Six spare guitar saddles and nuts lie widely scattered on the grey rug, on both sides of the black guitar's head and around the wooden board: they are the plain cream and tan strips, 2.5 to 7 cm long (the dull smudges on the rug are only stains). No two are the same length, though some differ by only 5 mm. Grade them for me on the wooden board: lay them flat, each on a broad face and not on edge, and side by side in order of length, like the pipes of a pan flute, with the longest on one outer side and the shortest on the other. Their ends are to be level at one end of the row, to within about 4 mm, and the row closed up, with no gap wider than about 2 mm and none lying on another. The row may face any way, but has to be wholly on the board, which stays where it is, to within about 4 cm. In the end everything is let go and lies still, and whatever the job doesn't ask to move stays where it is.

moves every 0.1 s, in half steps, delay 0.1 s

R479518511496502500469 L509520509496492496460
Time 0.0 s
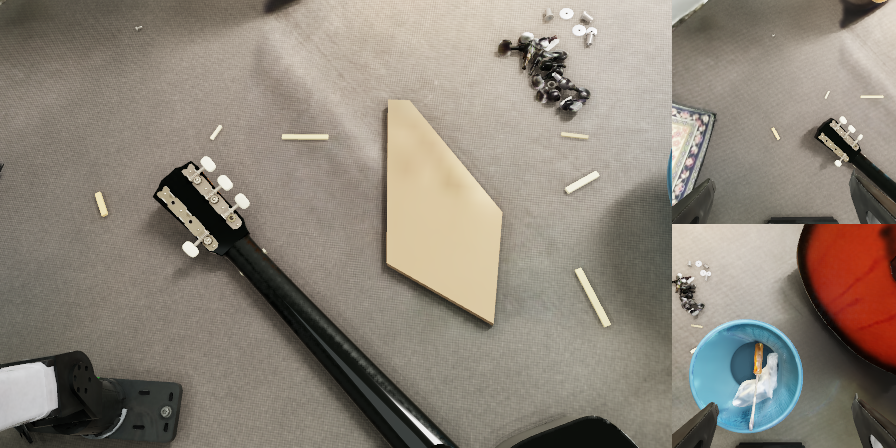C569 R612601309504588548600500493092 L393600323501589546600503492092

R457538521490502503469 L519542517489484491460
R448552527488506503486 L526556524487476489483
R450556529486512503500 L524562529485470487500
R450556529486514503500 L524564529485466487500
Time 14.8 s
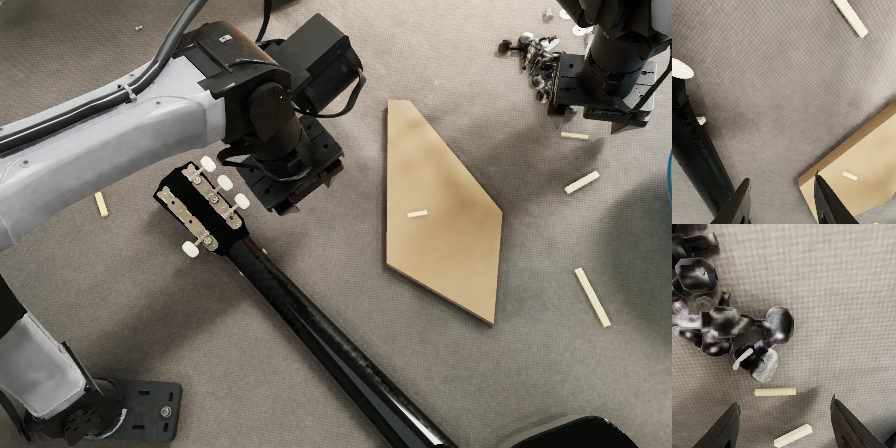C569 R550673338502600498597498477061 L466657315504600497578499562042

L417482523502456498500
L425484521502462500500
L423484523504460498500
L417486519502458500500
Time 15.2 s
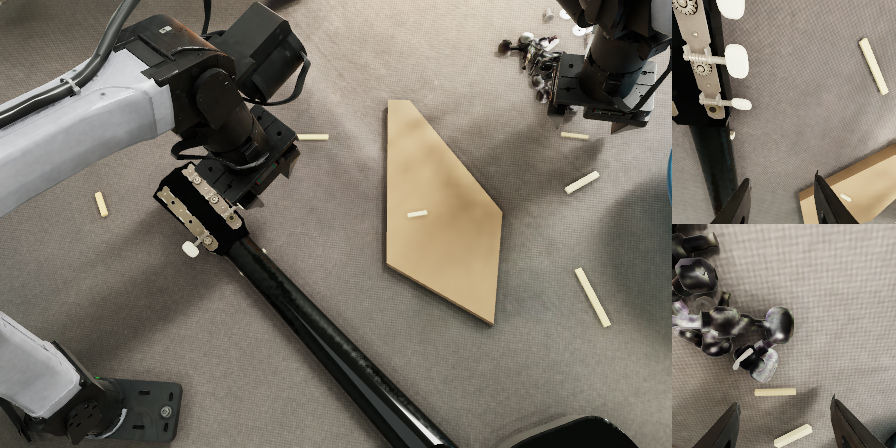C569 R550673338502600498597498477061 L454657317504600497566500575042

L425484519502462500500
L423484519504460500500
L415488515502458502500
L421488515502462502500
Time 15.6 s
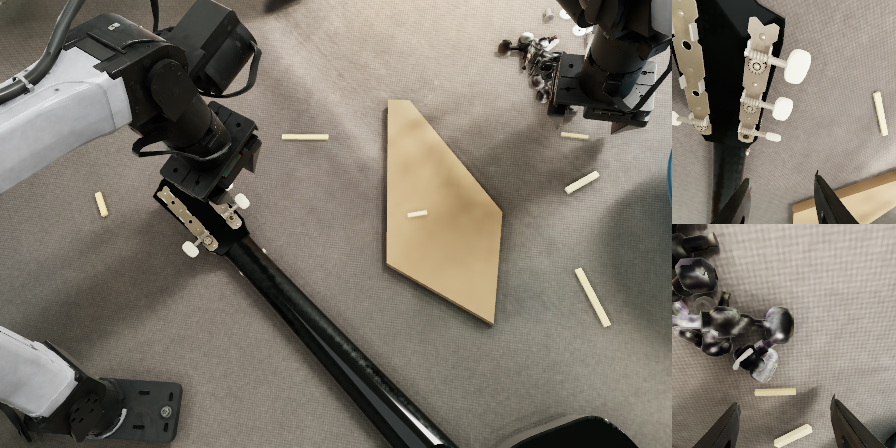C569 R550673338502600498597498477061 L443656319505600497551500586042

L419488515502460502500
L413488514502458502500
L423488513502462502500
L421488511502462502500
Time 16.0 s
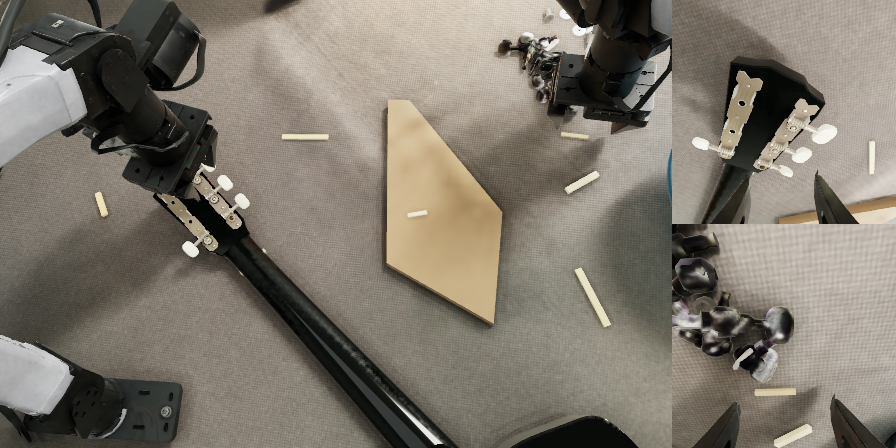C569 R550673338502600498597498477061 L431656322505600497534501594042

L414490509502460502500
L420490509502462502500
R496504496 L418490507500462504500
R494508492 L412490508500460504500
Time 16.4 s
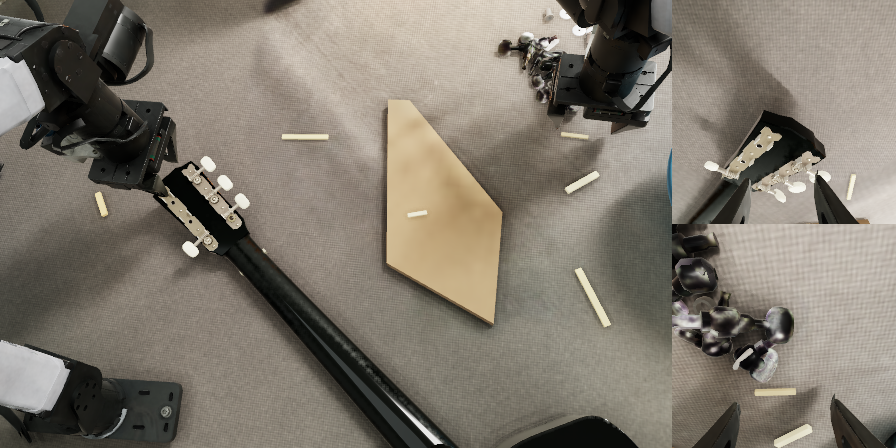C569 R550673338502600498597498477061 L420656324505600498517501599042

R493508490 L422492507500464504500
R491506489498498500500 L420496505500462504500
R491506489 L414500503500458504500
R491506491 L422500501500462504500
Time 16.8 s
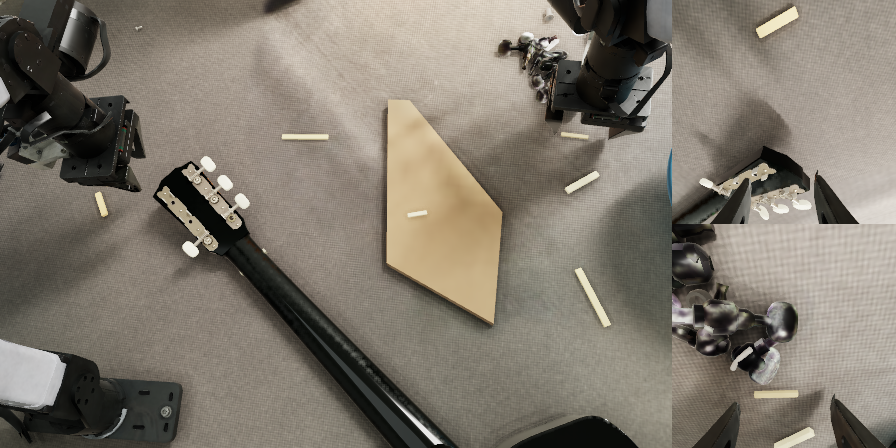C569 R550675336502600497598497478061 L409657326506600498499502600042

R491506489500498502500 L426516501498462504500
R489504489 L428530505498460506500
R491500489 L436532502498464506500
R492496495 L444540498494466506500
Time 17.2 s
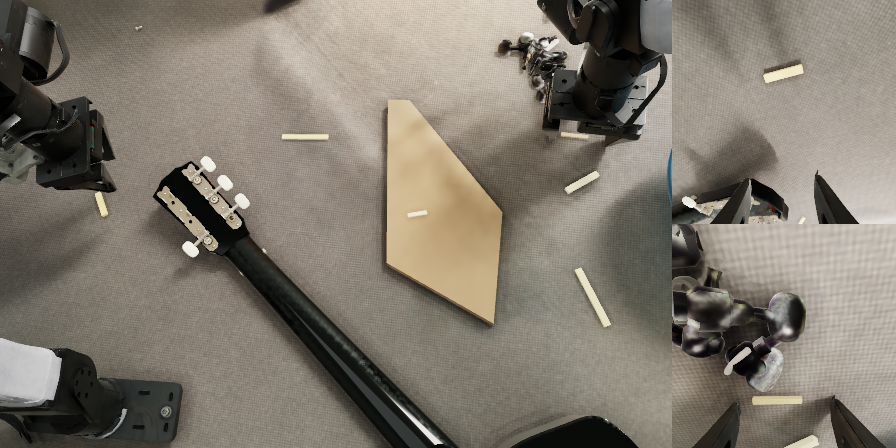C569 R549677335502600497598497479061 L399659327506600500481501598042

R492498497 L450540495496468506500
R492500497 L452540495494470506500
R492500497 L455536493494472506500
R492502495 L462528494494476506500
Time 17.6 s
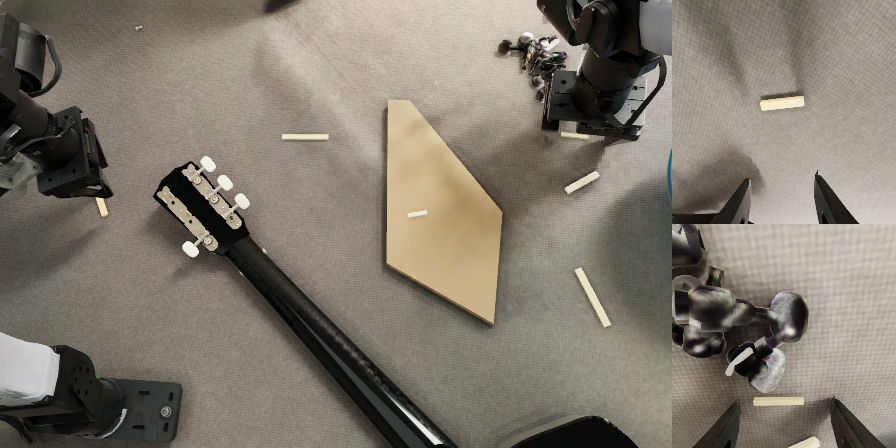C569 R549678335502600497598497479061 L394665328506600500468502595042

R492504495 L465524492496482506500
R494506494 L467522492496488506500
R494508494 L469522490496490506500
R494508494 L469522490496492506500
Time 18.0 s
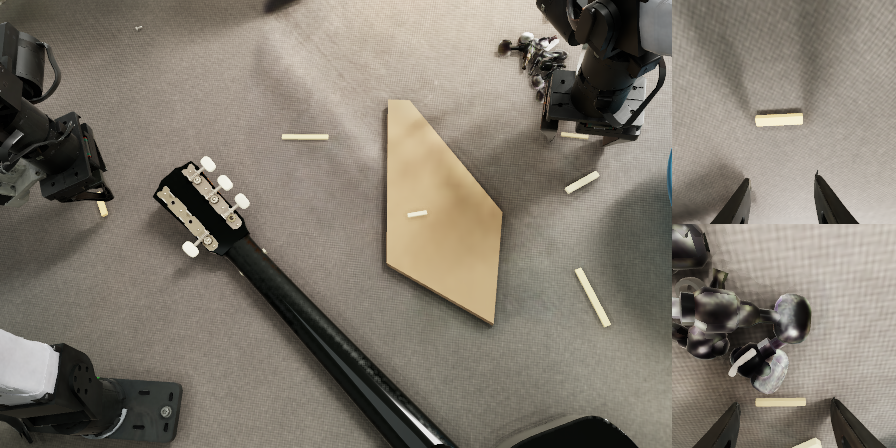C569 R548678335502600498598498479061 L392669328506600500463502593042

R494510494 L469520490496492506500
R494512494 L471518490494492506500
R494512494 L473514490494494506500
R496512494 L475510492496494506500
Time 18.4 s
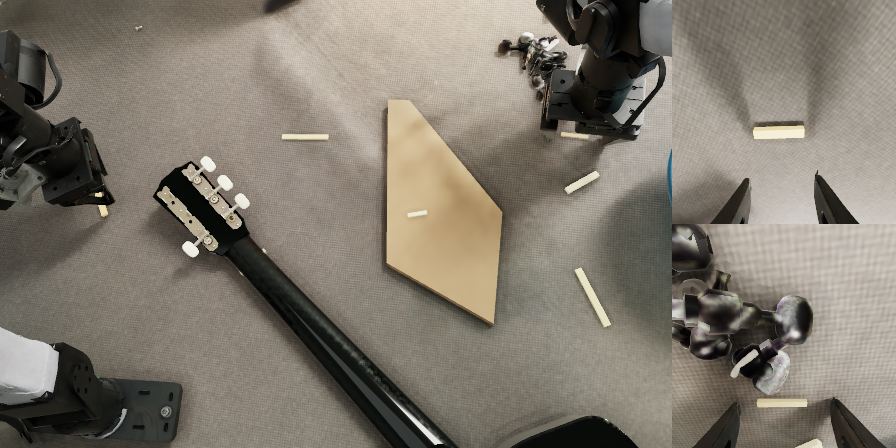C569 R548678336501600498598498479061 L390671328506600500462502593042

R496512494 L475506492496494506500
R496510494 L475504492496494506500
R496510494 L476504494496494506500
R496510494 L476504494496494506500
